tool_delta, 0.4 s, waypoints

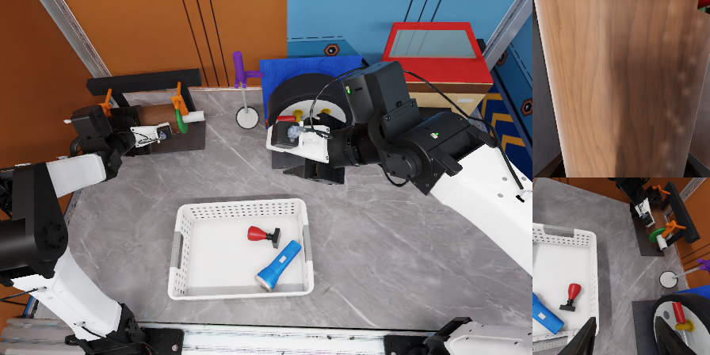R 18 442 300, -73 61 31, 9 -36 93, 55. L -370 613 539, 10 47 88, 5 88 -48, 83. Camera 720, -5 86 50, 100 6 0

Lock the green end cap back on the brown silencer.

R501501500500501500499 L500500500499500500465
